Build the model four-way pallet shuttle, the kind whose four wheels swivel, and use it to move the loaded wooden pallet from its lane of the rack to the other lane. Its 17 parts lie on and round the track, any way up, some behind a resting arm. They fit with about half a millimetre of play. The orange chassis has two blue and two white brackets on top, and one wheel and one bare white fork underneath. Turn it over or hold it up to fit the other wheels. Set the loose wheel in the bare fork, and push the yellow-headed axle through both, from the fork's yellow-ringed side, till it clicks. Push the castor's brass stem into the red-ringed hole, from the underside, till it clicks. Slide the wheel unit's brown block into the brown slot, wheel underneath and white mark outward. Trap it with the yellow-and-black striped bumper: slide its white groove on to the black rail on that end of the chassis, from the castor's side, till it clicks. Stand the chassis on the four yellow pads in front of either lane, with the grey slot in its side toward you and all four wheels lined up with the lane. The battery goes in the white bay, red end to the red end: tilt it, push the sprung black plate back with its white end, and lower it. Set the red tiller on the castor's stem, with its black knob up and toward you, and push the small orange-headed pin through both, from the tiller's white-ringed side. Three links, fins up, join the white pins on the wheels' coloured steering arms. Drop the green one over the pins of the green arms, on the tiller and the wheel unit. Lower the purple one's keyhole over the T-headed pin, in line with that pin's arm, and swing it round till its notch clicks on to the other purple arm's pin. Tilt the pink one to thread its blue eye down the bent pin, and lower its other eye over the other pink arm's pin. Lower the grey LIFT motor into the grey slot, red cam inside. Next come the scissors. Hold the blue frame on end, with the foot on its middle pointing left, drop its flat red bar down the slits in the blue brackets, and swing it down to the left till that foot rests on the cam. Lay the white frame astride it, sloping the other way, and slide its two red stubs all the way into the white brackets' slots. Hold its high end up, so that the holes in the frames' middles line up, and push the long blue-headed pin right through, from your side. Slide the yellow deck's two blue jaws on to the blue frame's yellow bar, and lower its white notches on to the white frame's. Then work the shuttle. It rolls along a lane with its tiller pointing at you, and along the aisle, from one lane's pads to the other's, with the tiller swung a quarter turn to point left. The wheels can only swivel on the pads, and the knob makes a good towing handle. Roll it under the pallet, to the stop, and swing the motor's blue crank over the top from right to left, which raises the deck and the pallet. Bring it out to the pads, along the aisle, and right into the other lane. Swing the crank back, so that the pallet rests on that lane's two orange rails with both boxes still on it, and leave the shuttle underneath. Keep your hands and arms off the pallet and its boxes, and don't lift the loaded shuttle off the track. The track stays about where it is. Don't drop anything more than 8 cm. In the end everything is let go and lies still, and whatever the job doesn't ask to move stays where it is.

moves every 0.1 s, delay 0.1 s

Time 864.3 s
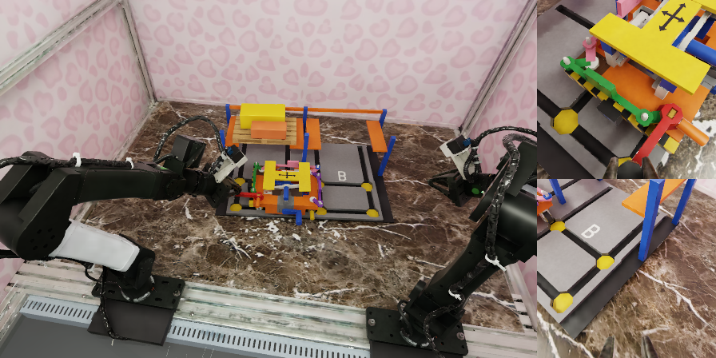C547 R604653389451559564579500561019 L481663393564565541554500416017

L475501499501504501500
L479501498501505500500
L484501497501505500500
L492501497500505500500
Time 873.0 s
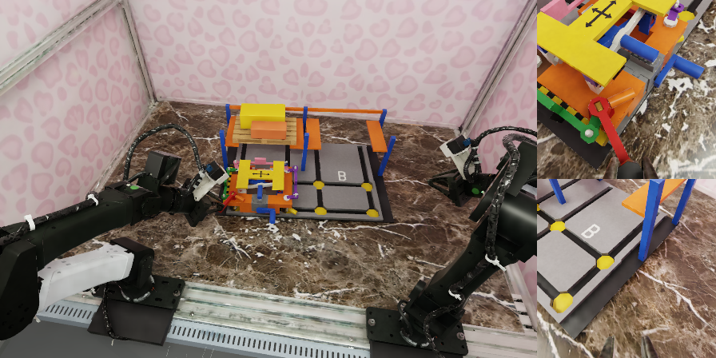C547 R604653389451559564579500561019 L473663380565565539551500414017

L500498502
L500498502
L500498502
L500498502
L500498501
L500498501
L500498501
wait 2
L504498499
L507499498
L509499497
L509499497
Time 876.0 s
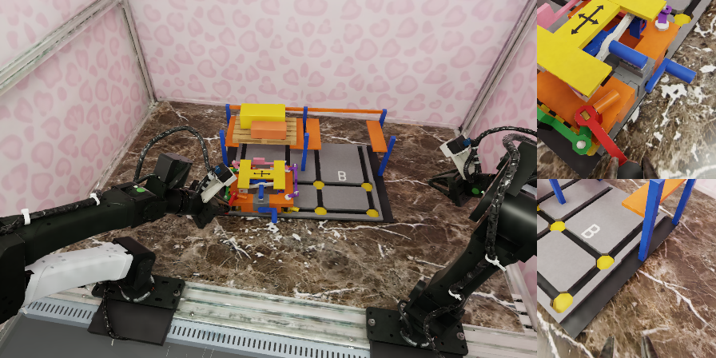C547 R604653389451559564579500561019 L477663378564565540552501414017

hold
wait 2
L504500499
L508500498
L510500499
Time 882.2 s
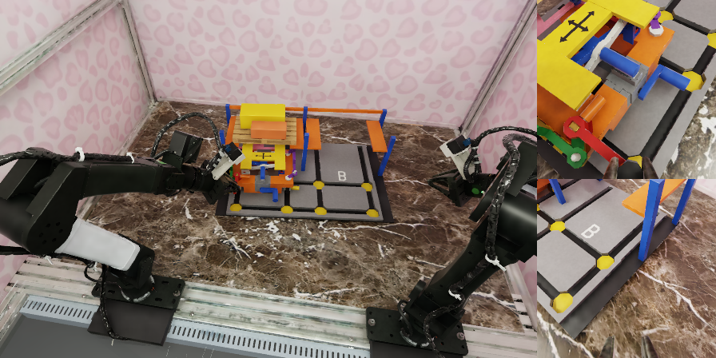C547 R604653389451559564579500561019 L481663395564566540552501415017

L502501508
L502501509
L502501508
L501500508
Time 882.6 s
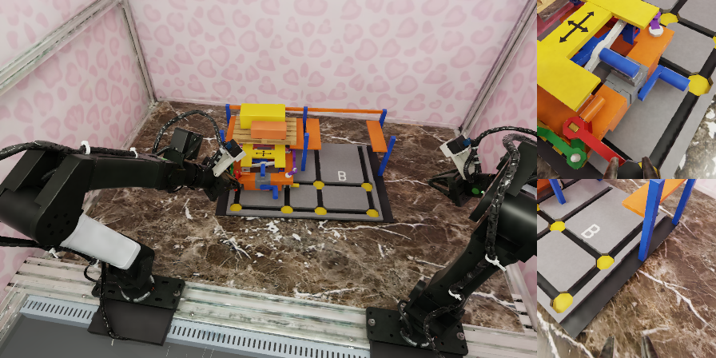C547 R604653389451559564579500561019 L481663398564566540552501415017

L501501508
L501501508
L502501508
L502501508
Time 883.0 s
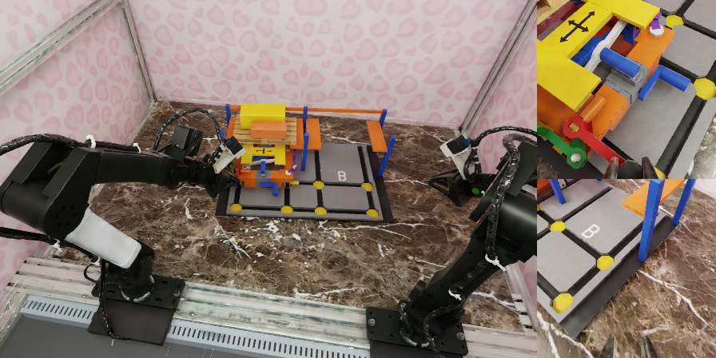C547 R604653389451559564579500561019 L481663401564566540552501415017

L502501508
L501501508
L501500509
L501501508
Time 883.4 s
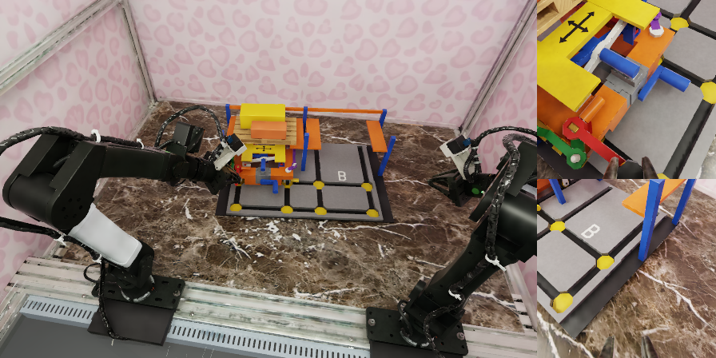C547 R604653389451559564579500561019 L482663403564566540552501415017

L501501508
L502501508
L502500508
L502500509
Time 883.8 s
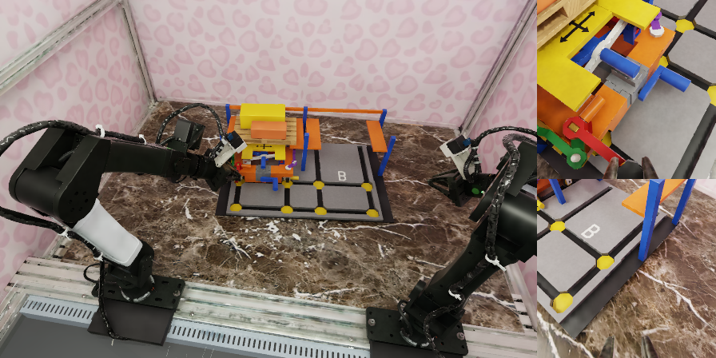C547 R604653389451559564579500561019 L482663406564566540552501415017

L501501509
L501501508
L501501508
L502501508
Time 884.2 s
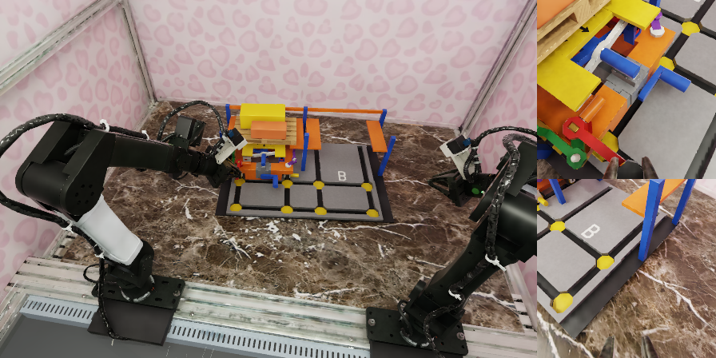C547 R604653389451559564579500561019 L482663408564566540552500415017

L502501508
L501501508
L501501509
L501500509
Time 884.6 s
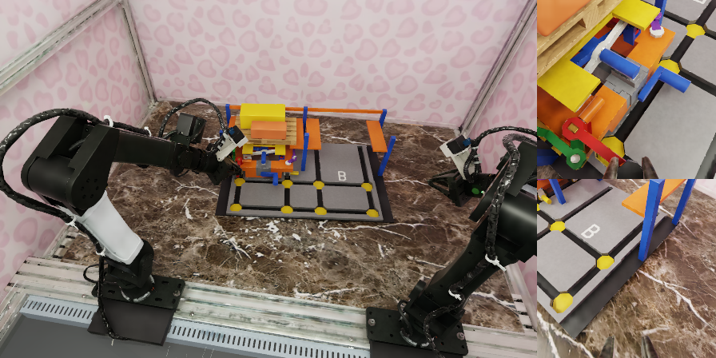C547 R604653389451559564579500561019 L482663411564566540552500415017

L501501509
L501501508
L502501507
L502501508
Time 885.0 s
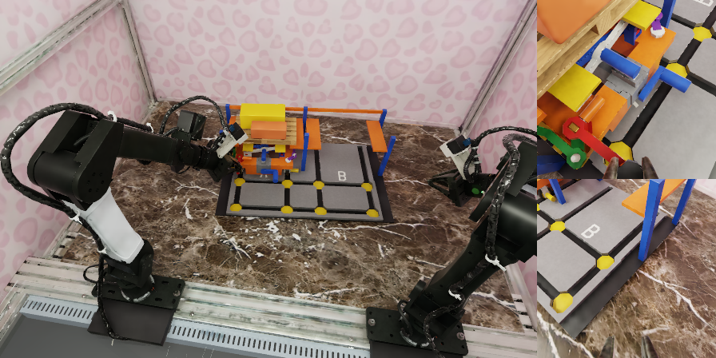C547 R604653389451559564579500561019 L482663414564566540553501415017

L502501508
L501501508
L501501508
L501501508
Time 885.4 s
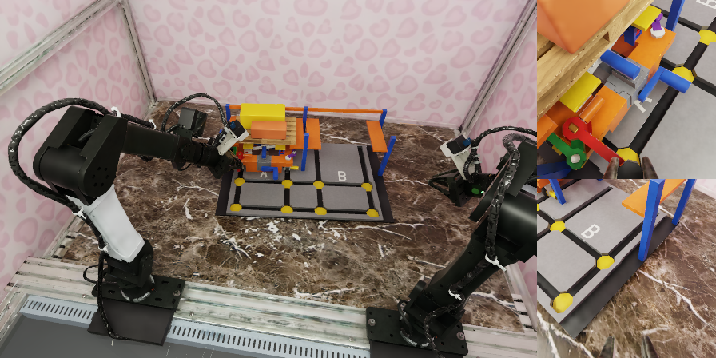C547 R604653389451559564579500561019 L482663417564566540553501415017

L501501507
L501501504
L501501501
hold
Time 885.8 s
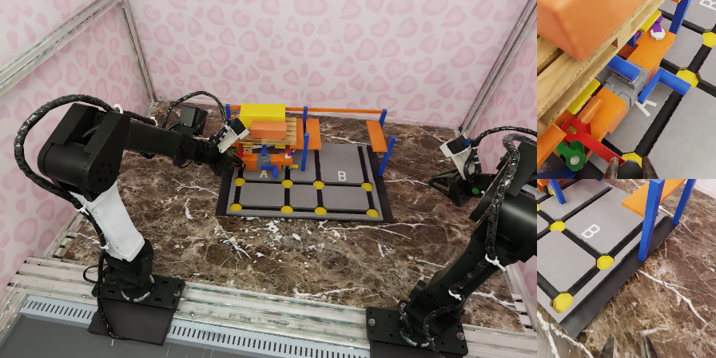C547 R604653389451559564579500561019 L482663418564566540552500415017

hold
hold
hold
hold
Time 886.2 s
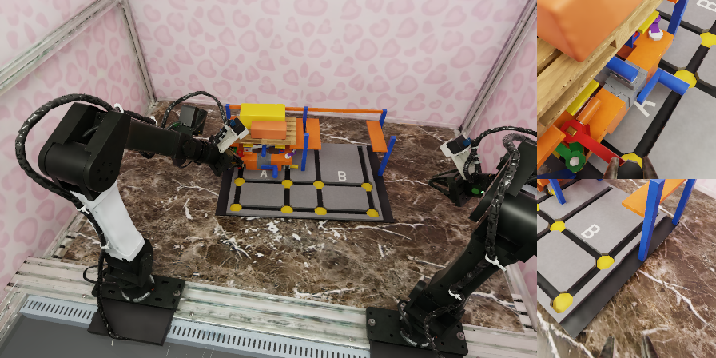C547 R604653389451559564579500561019 L483663418565565539551500414017

hold
hold
hold
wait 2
R491506509494500499512
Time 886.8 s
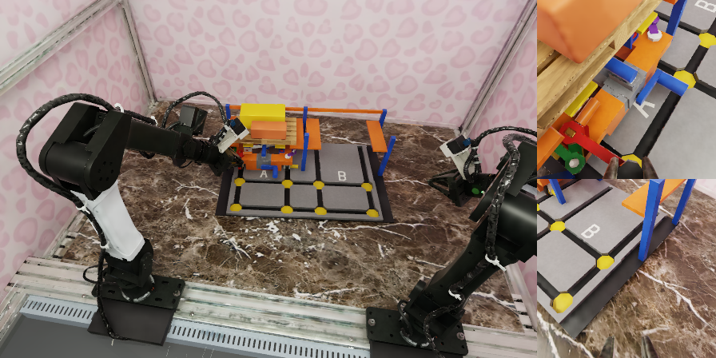C547 R604653389451559564579500561019 L483663418566565538550500414017

R482513518489500497512
R476517526485502494507
R476519531484505492500
R484517532485509490500
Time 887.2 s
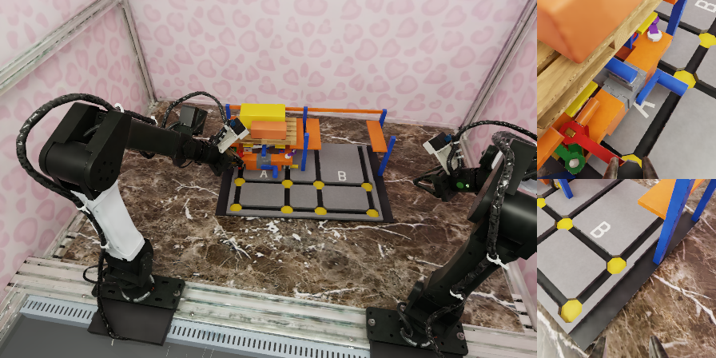C547 R596657393449566556577505563029 L483663418566565538550500414017

R485517533488512489500
R484517532491514489500
R482517532493515489500
R491512525496514491500
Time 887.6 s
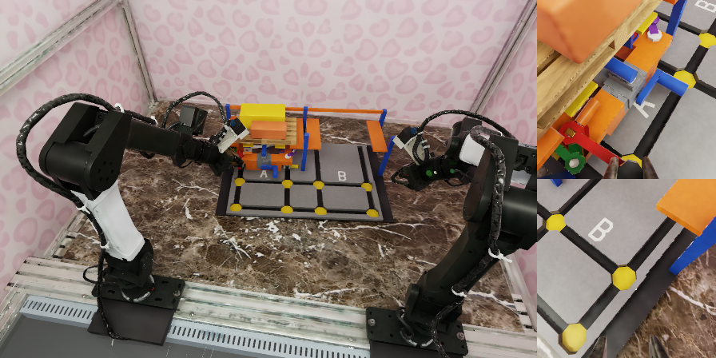C547 R586662401457577548580507560029 L483663418566565538550500414017

R489513523498515492500
R485512523500516492500
R477514525501517491500
R482511521501514493500
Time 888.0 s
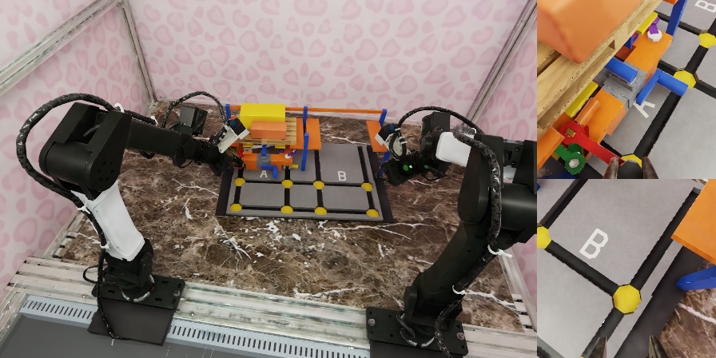C547 R578666406467582548586504552029 L483663418566565539550500414017

R483508520504516494500
R480506520507518495500
R473506521509519495500
R478502519508514497500
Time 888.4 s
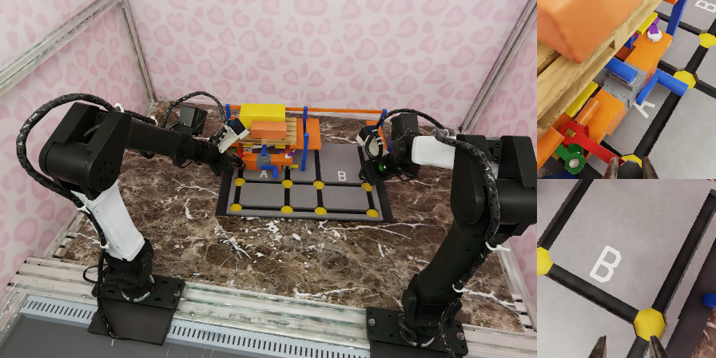C547 R568670409476584549590500543029 L483663418566565539550500414017

R480498520511516499500
R478496519513518500500
R469496517515520501500
R473495515513515501500
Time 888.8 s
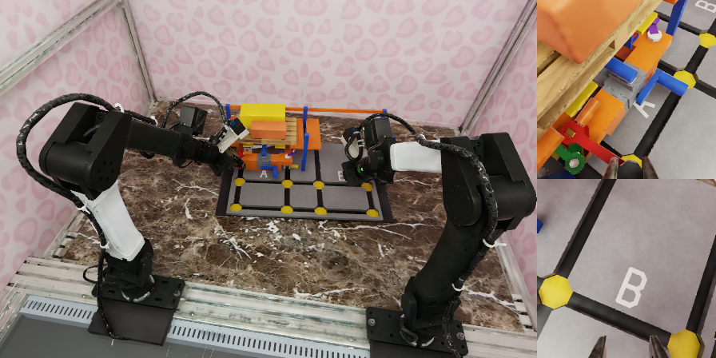C547 R558672411483582555594497534029 L483663418566565539550500414017

R476491514514517504500
R476487513516519505500
R471487511517519507500
R462486506519518509500
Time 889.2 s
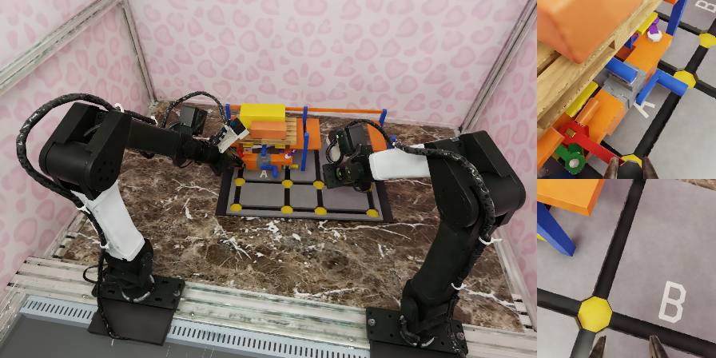C547 R546672411487577562597497524029 L483663418566565539550500414017

R464484505520519512500
R472482505519519512500
R472479503519519515500
R471477501520519517500
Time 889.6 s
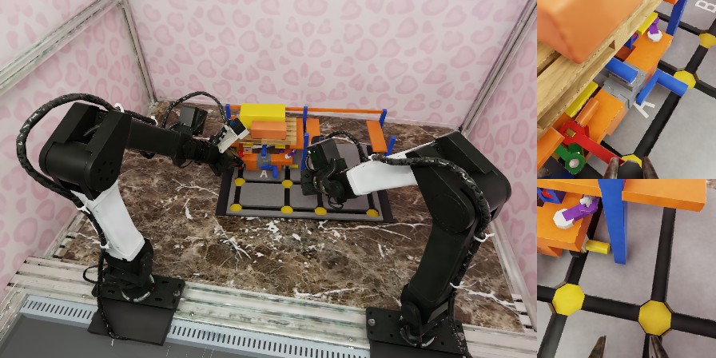C547 R532672407488569571599503514029 L483663418566565539550500414017

R475479500518517516500
R474479497518516518500
R474477495519517520500
R480478496517515518500
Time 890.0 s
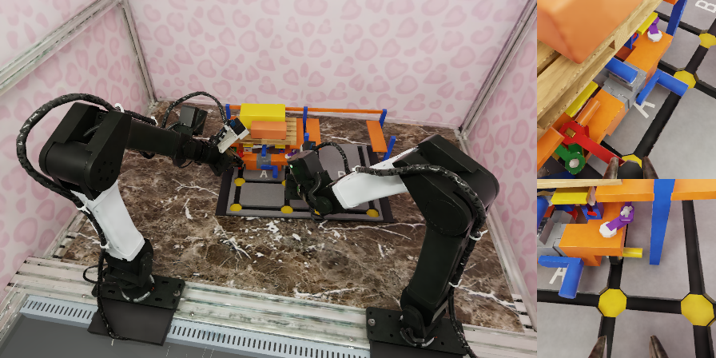C547 R522670404487560579599515506029 L483663418566565539550500414017

R477484503515514517500
R480489511514513516500
R481492513513512515500
R482489518512510513500
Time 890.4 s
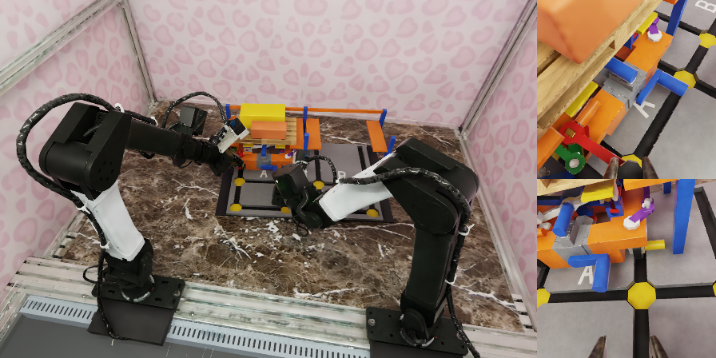C547 R514672401487553584597524500029 L483663418566565539550500414017

R486483522512509511500
R490482525511508509500
R493485522510507507500
R497486518509506506500
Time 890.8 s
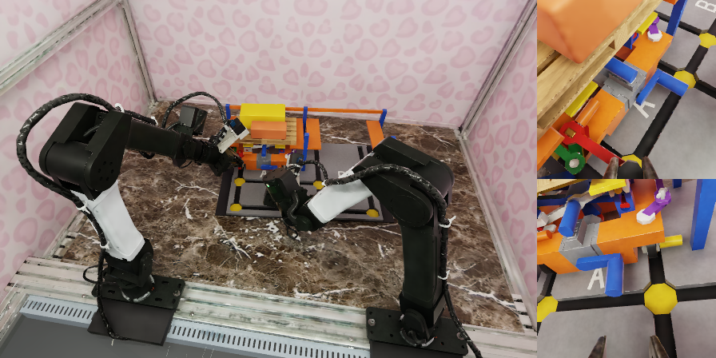C547 R510674404487550585596529498029 L483663418566565539550500414017

R497486517509506506500
R497486516509505506500
R496487518509505505500
R496488518508505505500
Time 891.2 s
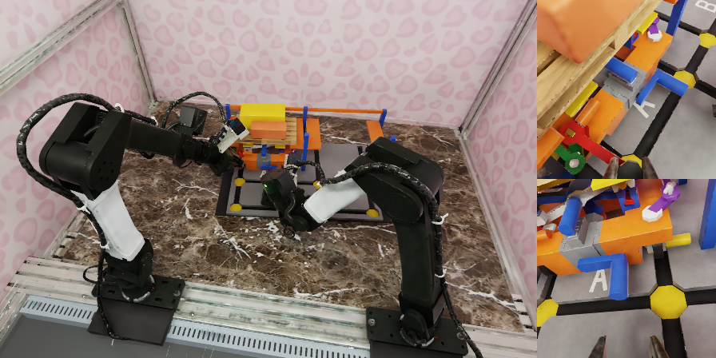C547 R508676405487550586595530498029 L483663418566565539550500414017

R497486516508505505500
R498483514508505505500
R499482512508505505500
R499482511508505505500
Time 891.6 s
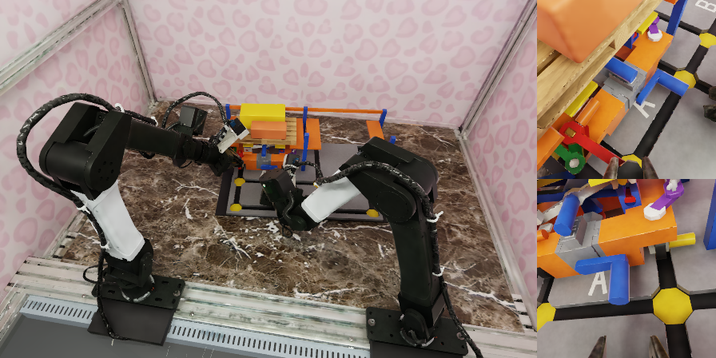C547 R508677407487549586595530497029 L483663418566565539551500414017

R499483511508505505500
R499483511508505505500
R499485510507504504500
R500488507505503503500
R501493504503502502500
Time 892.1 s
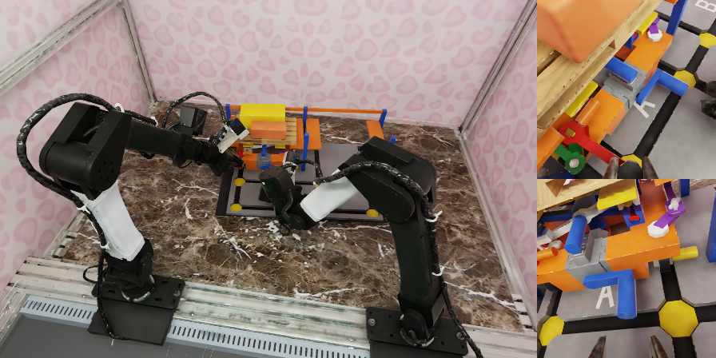C547 R507674409488544589594534496029 L483663418566565539551500414017

R501498502
hold
hold
hold
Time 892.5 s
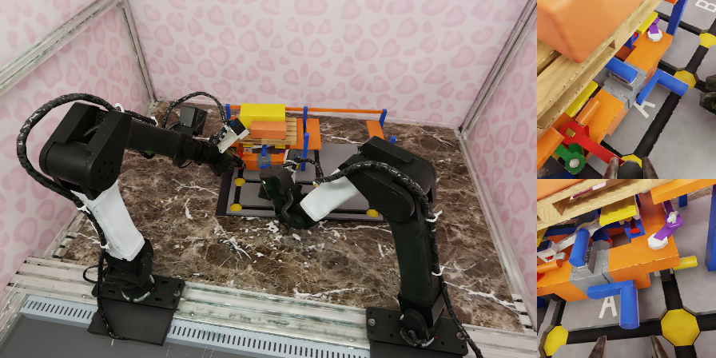C547 R507673410489542590594535495029 L483663418566565539551500414017

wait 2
R500504506
R500506512
R499506513
R497506511
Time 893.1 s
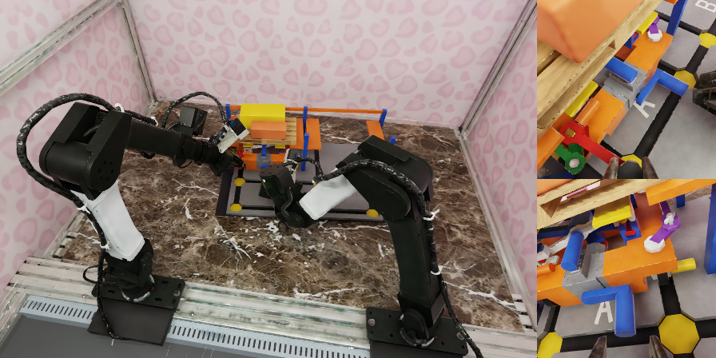C547 R508674412491542590594535493029 L483663418566565539551500414017

R494504509
R493503508500497500500
R493503508499497500500
R494502505499497500500
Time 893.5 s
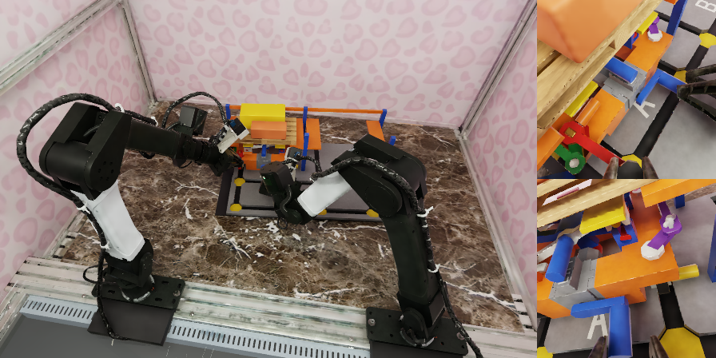C547 R508676416491542590593535492029 L483663418566565539551500414017

R494503505499496499500
R495505505499496499500
R495506506499496499500
R495504504499497499500
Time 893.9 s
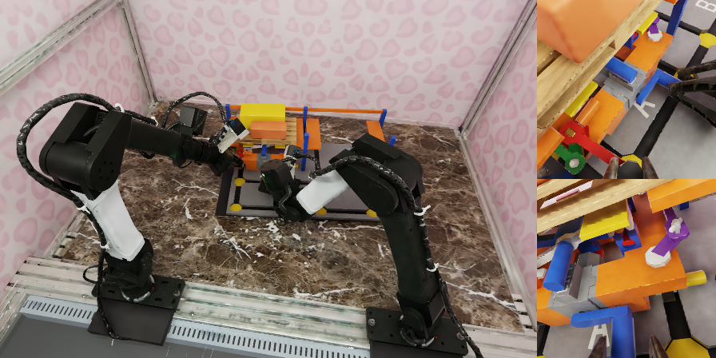C547 R508676418491542590593535492029 L483663418566565539551500414017

R495501501500497499500
R494499500500497500500
R495500499500497499500
R495500499500497499500
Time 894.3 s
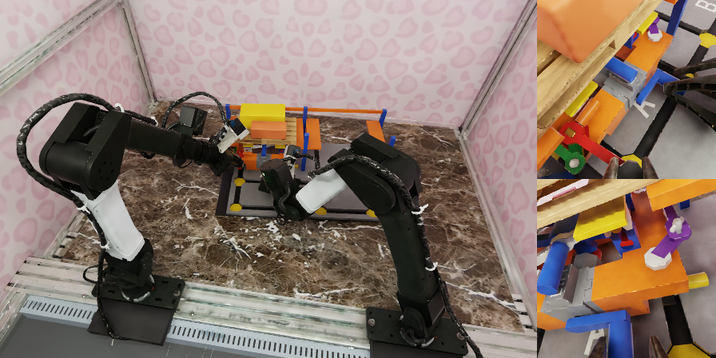C547 R508677419491543590593535492029 L483663418566565539551500414017

R495500499500497499500
R496500499
R497500500
R498500500
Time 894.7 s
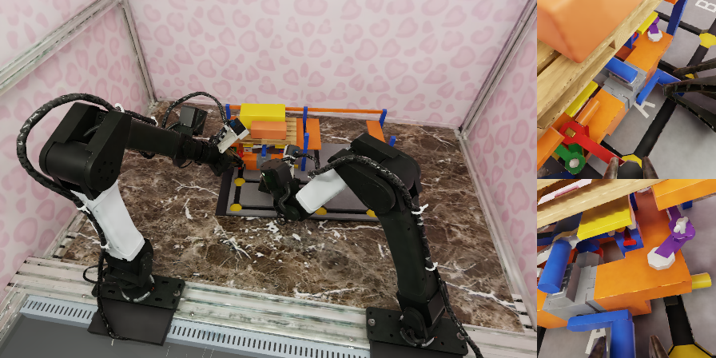C547 R507677419490543590594534494030 L483663418566565539551500414017

hold
hold
hold
R500500500500500501495
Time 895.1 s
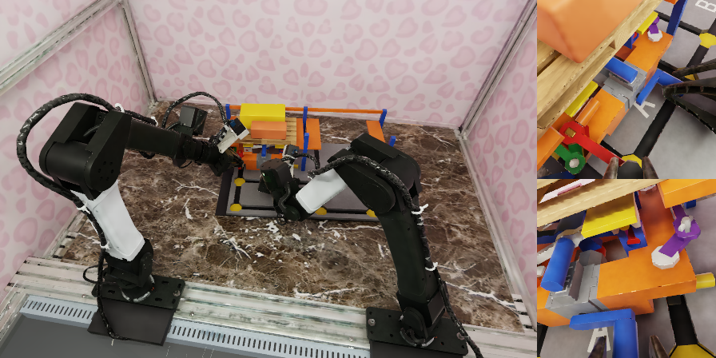C547 R507677419490543590594534495030 L483663418566565539551500414017

R500500500500500501495
R500500500500500500494
R500500499500500500494
R501500499499500500494
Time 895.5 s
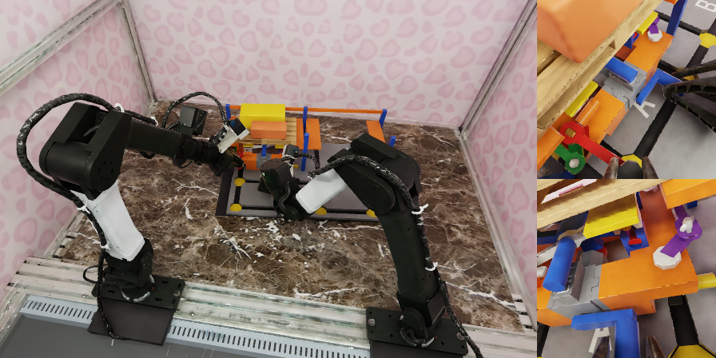C547 R507677419489543590594534495024 L483663418566565539551500414017

R501500500500500500494
R501500500500500500494
R500500499500500500494
R500500499500500500494
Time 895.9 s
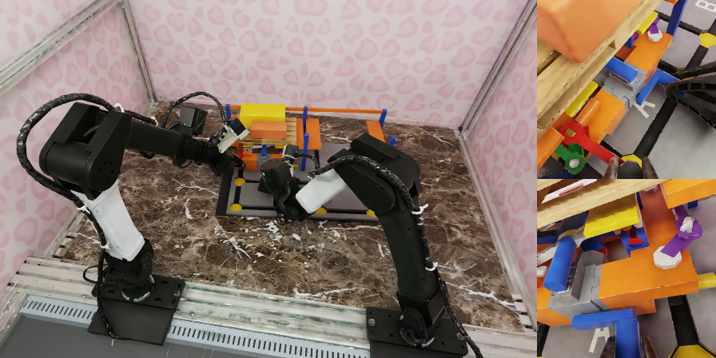C547 R507677419489543590594535495017 L483663418566565539551500414017

R501500499500500500494
R501501500500500500495
R501500500500500500507
hold
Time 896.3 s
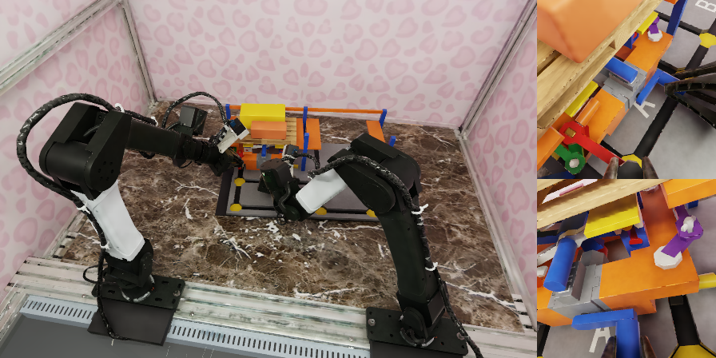C547 R507677419489543590594535495016 L483663418566565539551500414017

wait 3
R499498498
R498495498
R497494497
R498491498
R497488499
R497487499
R495484499
R494482499
R493480499
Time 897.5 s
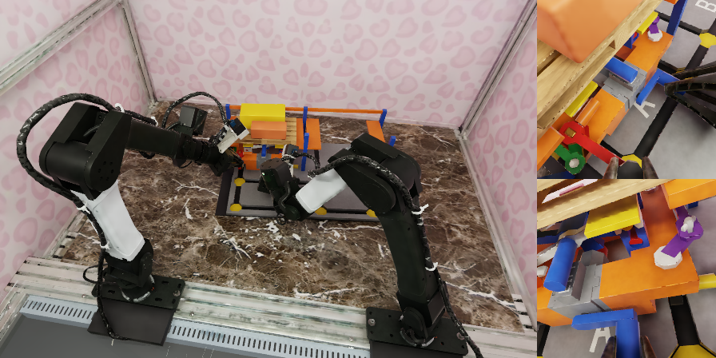C547 R507677419489543590594534495016 L483663418566565539551500414017

R492479499
R490477499
R489477499
R487477500
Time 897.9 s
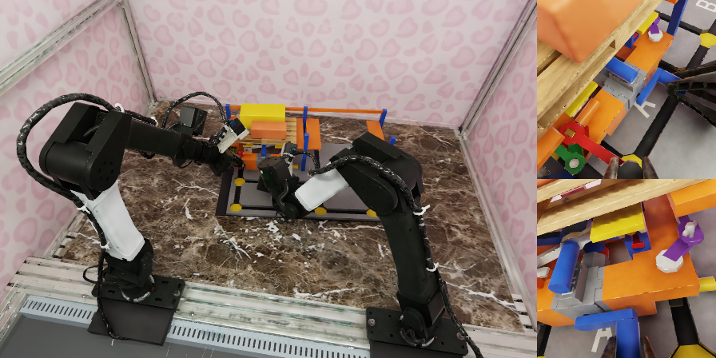C547 R506676419490544589594532494016 L483663418566565539551500414017

R485476500501499503500
R484476500501499503500
R481475500502499504500
R479474501502499505500
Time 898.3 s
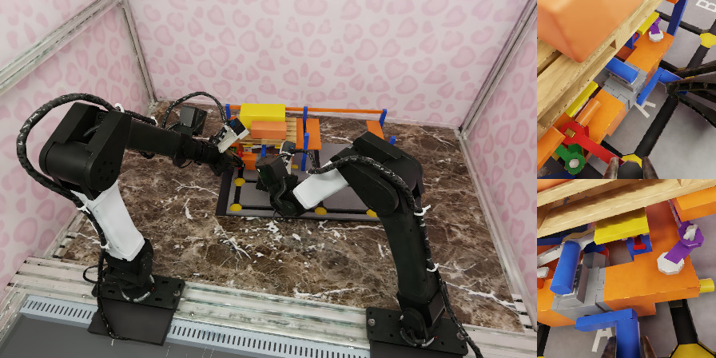C547 R506675419493546589595529493016 L483663418566565539551500414017

R477474501503498506500
R475474501503498507500
R474475502503497508500
R472476502503497509500
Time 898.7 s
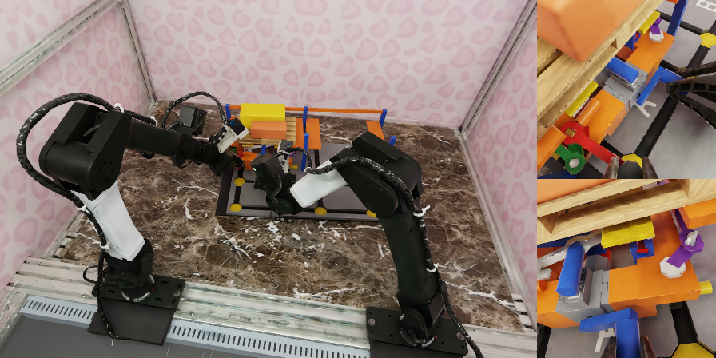C547 R506674419496545589596526491016 L483663418565565539551500414017

R470478502502496510500
R468479502502496510500
R467480502502495511500
R500500500500500500500
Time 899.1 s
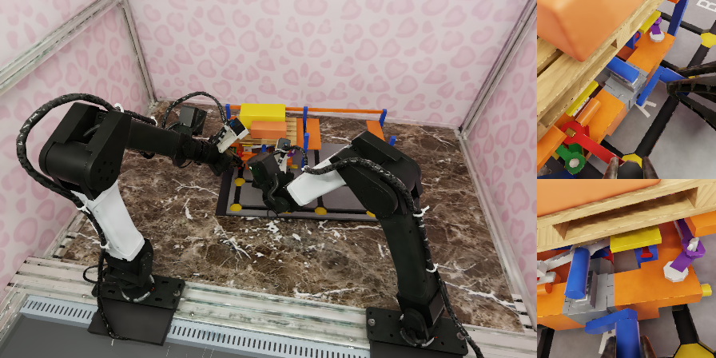C547 R504672419498545589596524490017 L482663419565565539551500414017

R500500500500500500500
R502503499
R499503498
R500503498
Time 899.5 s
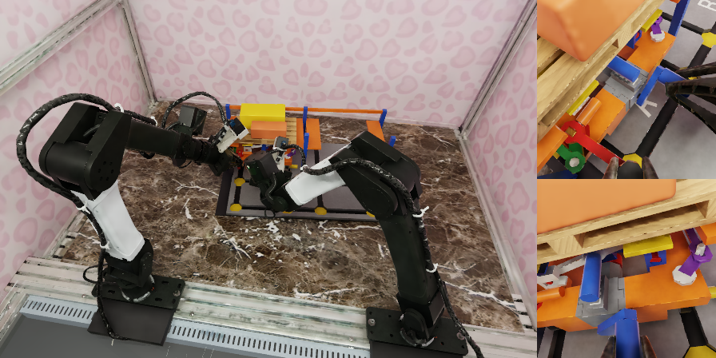C547 R503671419498544590596526490017 L482663419565565539551501414017

R498501499499497505500
R497498499499494510500
R493497498499494510500
R489495497498494508500
R485491497499495506500
